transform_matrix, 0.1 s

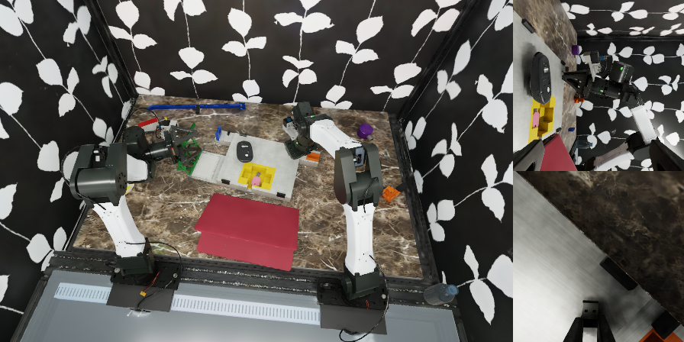R 464 -125 48, 24 14 -96, 51 -86 0, 12. L 392 213 167, 42 -91 -1, 2 -1 100, 84. Camera -175 -28 909, 54 4 -84, 9 -100 2
right matrix: 0.824 0.512 0.244 0.464 0.491 -0.859 0.145 -0.125 0.283 0.000 -0.959 0.048; gripper: 0.012
left matrix: 0.909 0.018 0.416 0.392 0.416 -0.005 -0.909 0.213 -0.014 1.000 -0.012 0.167; gripper: 0.084

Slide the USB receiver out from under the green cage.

right matrix: 0.824 0.511 0.243 0.463 0.491 -0.859 0.144 -0.128 0.283 0.001 -0.959 0.051; gripper: 0.000
left matrix: 0.909 0.018 0.415 0.392 0.416 -0.005 -0.910 0.213 -0.014 1.000 -0.012 0.167
